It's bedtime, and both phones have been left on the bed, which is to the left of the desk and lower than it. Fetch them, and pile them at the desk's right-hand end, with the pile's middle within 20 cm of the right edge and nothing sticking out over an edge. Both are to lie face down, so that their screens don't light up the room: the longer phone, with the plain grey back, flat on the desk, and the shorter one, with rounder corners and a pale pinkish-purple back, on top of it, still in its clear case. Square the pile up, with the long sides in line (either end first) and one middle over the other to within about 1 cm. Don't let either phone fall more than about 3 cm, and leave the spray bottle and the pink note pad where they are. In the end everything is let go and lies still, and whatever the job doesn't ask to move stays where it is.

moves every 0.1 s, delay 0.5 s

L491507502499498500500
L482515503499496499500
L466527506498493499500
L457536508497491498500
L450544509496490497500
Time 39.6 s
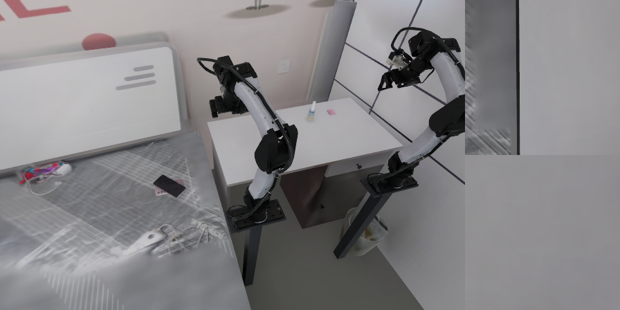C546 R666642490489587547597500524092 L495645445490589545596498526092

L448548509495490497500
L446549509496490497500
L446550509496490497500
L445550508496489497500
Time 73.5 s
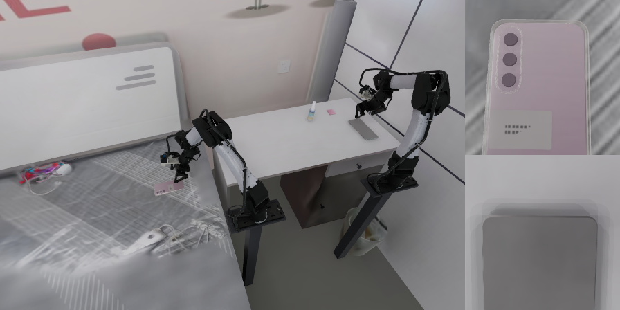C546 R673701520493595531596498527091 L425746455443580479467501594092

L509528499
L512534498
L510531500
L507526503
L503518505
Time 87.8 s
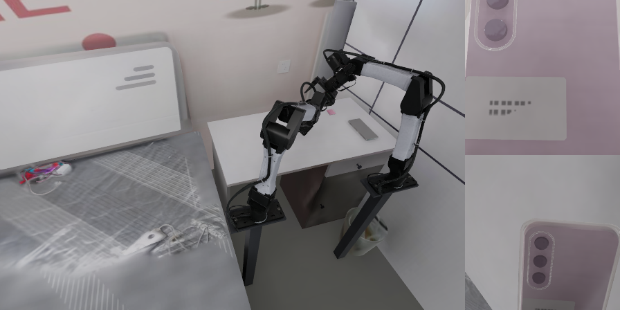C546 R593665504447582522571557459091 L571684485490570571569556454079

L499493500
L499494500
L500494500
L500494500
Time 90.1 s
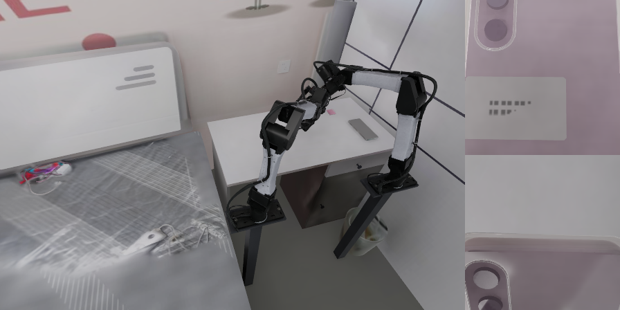C546 R585677503444581519570558458091 L572679487490566574570558458079

R500501505
R501500505
R501500505
R501499505
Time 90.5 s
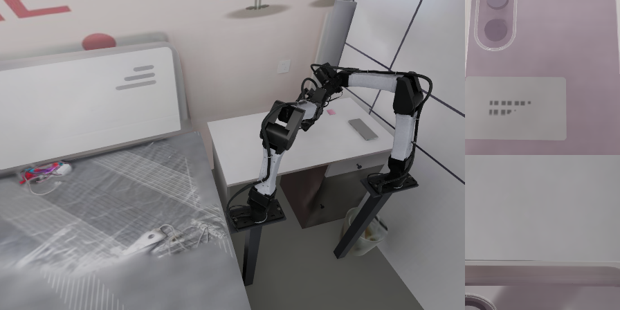C546 R583680504445581518570557457091 L572679487490566574570558458079

R502498504
R502498504
R501498504
R501498503
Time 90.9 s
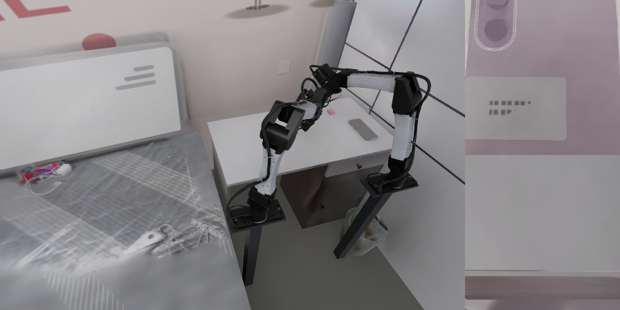C546 R582681504445581518570557456091 L572679487490566574570558458079

R500497502
R500497502
R499497501
R499497501
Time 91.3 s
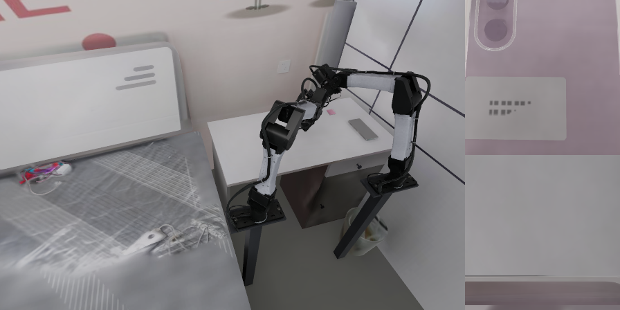C546 R583681505446582519570557456091 L572679487490566574570558458079

R499497501
R499497501
R499497501
R499497501
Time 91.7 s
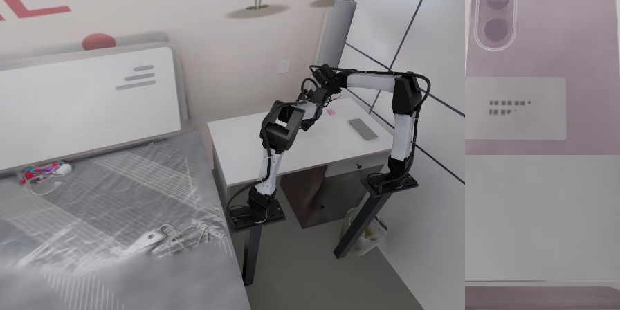C546 R583681505446582520570556456091 L572679487490566574570558458079

R499497501
R499498501
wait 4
R500500500500500500460
R500500500500500500460
R501501499500500500460
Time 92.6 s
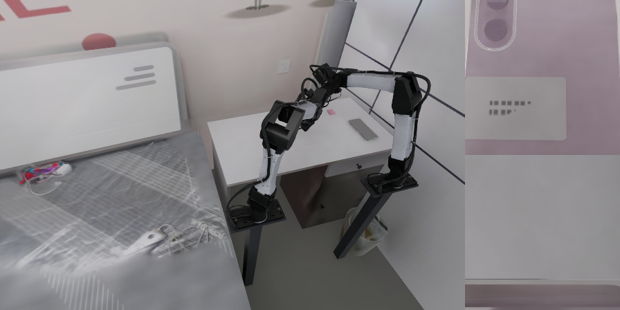C546 R583681505446582520570557456091 L572679487490566574570558458079

R501501499500500500460
R501501499500500500460
hold
hold
hold
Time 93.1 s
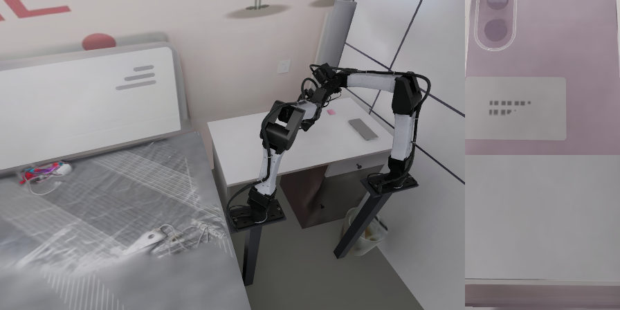C546 R583680505446581520570557457079 L572679487491566574570557458079

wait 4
R501501499
R501501499
R501501499
R501501499
R501501499
hold
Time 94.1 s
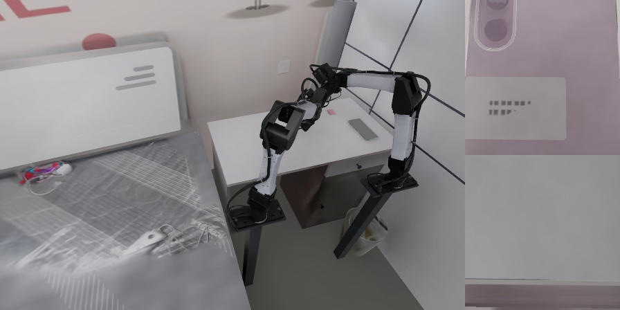C546 R582680506445581521569558457079 L572679487490566574570558458079

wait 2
L500500500500500500514
L500500500500500500514
L500500500500500500512
R499495500
R498495500
R499495500
R499496503 L500499497
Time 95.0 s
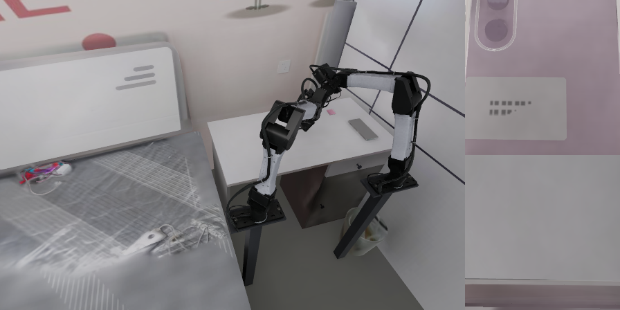C546 R583681505446582520570557456079 L572679487490566575570558458085

R499497506 L501498495
R501498510 L501495492
R501498513 L501492488
R506500520502498500490 L501486484499499500500
R510501526503497498490 L500482481499498499500
R521502529505495494490 L494476477498494496500
R528501528507493492490 L488469475498491493500
R542500528509489488490 L474463474498487489500
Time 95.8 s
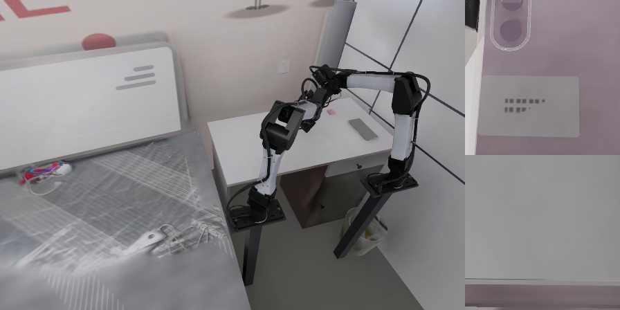C546 R583682505447582520570556456079 L572679486490566574570557458091

R553501528510487485490 L464460473498484487500
R564503528510484482490 L453462472496482485500
R571504526509481480490 L444465474495480483500
R574503523507478480490 L441470474495479481500
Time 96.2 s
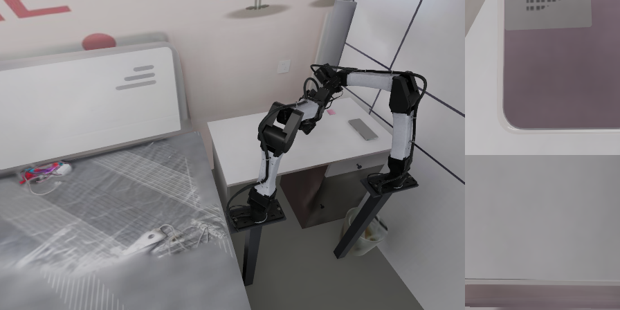C546 R590684510452585519574551457079 L569676478486571569571556457091

R575503522506476480490 L442472474496480480500
R576506520503474482490 L442475475496480479500
R577510518500473482490 L442477476496481479500
R577516515496472484490 L443478477497482479500
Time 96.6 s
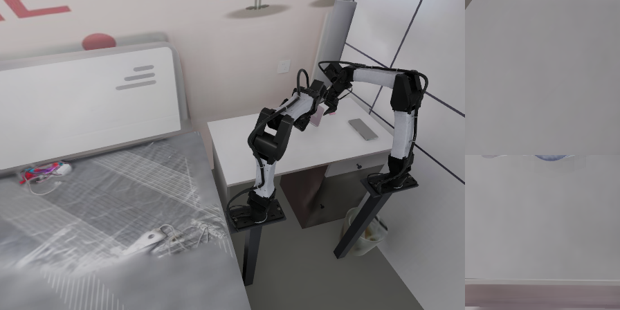C546 R609687515465592517586538466079 L555665467480576562581548467091

R577518514494471485490 L444480477498484479500
R571521512493471488490 L450481480500487480500
R565523511492472490490 L456482483501490481500
R549527509492475493490 L467485488502495484500
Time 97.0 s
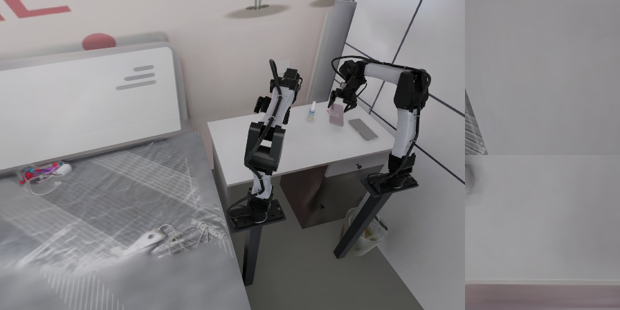C546 R635689518482598511597520483079 L530656458477582552594532490091

R537529507493478495490 L473489493502497486500
R520526506495485497490 L484495498501501489500
R511521506498490498490 L490498501501503491500
R505514505499495499490 L499499503501505493500
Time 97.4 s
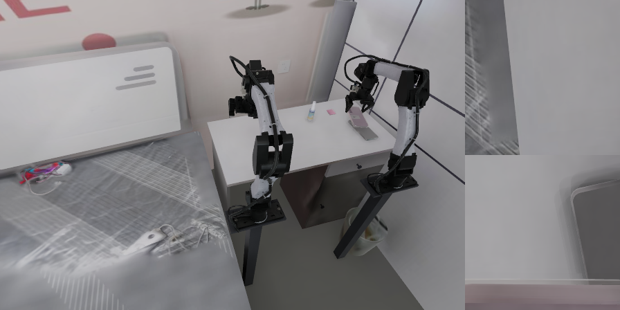C546 R660695520495600499600505505079 L506649449479587544597515518091

R504510502499497499490 L502499504501505495500
R504510499498498499490 L504500505500505496500
R504510499 L503501505499504497500
R504510499497499499490 L503501504499504497500
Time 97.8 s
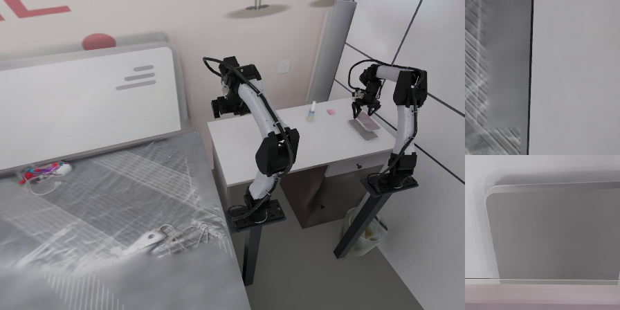C546 R670703520500600491597502523079 L495645444483588544595503530091

R504510498497500499490 L503502504499504497500
R504509498 L502501503500503498500
R503505499 L502500502
R502502499
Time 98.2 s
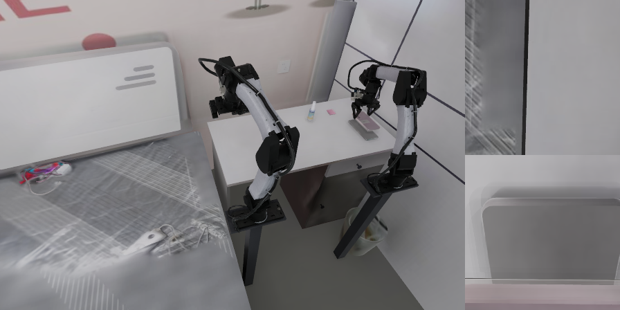C546 R671704522501600493597501526079 L494645444486588545596500529091

R501502500
hold
hold
hold
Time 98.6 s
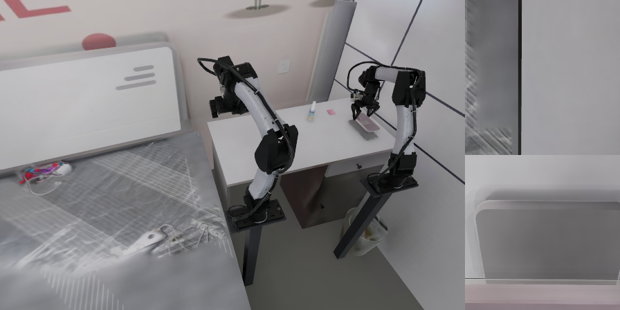C546 R671706521501600491596501526079 L495645445489589545596498527091

hold
hold
R501506500
R502514500
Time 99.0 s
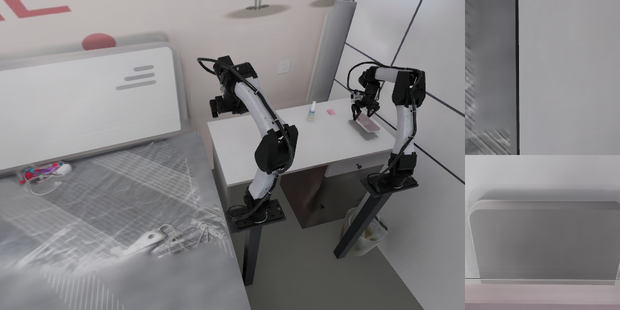C546 R671706521502600490596501526079 L495645445490588546597498526091

R503520498
R503522496
R501517497
R500512498
R500506499
R500503499
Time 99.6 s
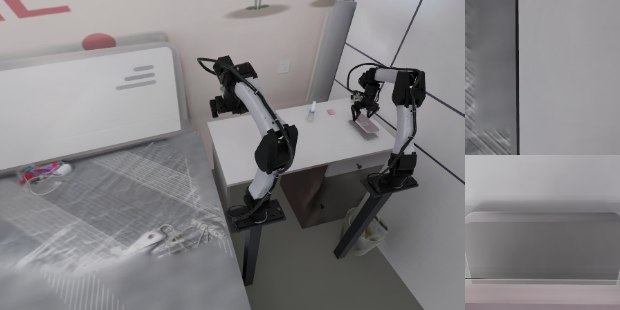C546 R672709522502600491597501526079 L495645445490588545597498526091

hold
hold
hold
R500500500500500500514
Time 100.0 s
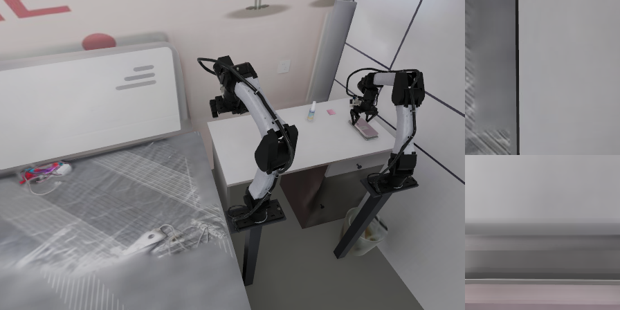C546 R672714521502600490597501526079 L495645445490588545597498526091

R500500500500500500514
R500500500500500500512
hold
hold
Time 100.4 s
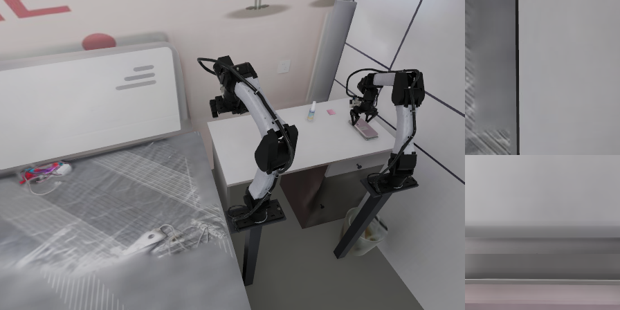C546 R672715521502600490597501526079 L495645445490588545597498526091

hold
R500497501
R500494501501500500500
R500490503503500500500
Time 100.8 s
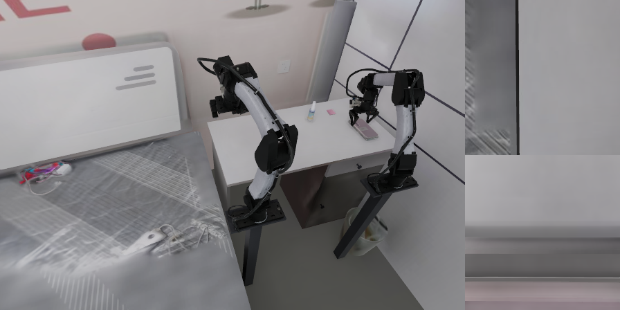C546 R672715521502600490597501526091 L495645445490588545597498526091

R500486505504500500500
R500480505506500500500
R500475507508500500500
R500463506507500500500
R500454505507500501500
R501437505511500502500
R501423509517500503500
R501409503521500505500
R501403497523500505500
R500409491521499506500
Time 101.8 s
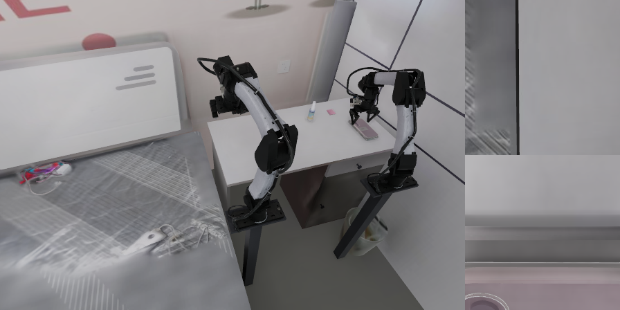C546 R673712521502600491597501526091 L495645445490588545597498526091

R499417489519499507500
R498431490516499506500
R497440491514499506500
R495452494512498505500
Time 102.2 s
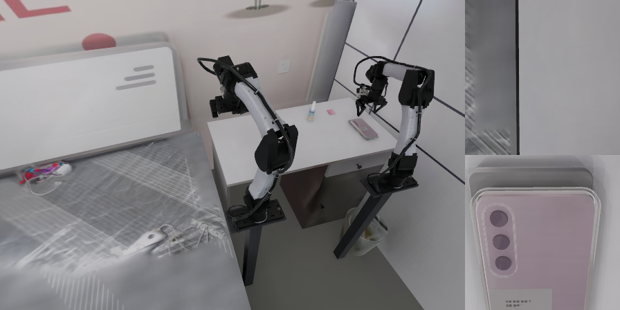C546 R674694519501600500597499525091 L495645445490588545597498526091

R495460496511498505500
R495470498509499504500
R495476499507499503500
R495478500507499503500
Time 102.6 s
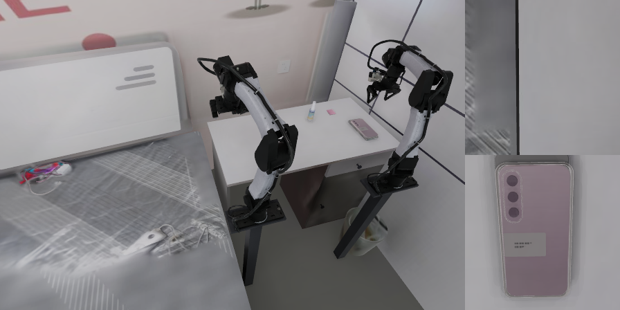C546 R676672514498599513597499525091 L495645445490588545597498526091

R495479500507499502500
R495480500507499502500
R495480500507499502500
R496482500506499502500
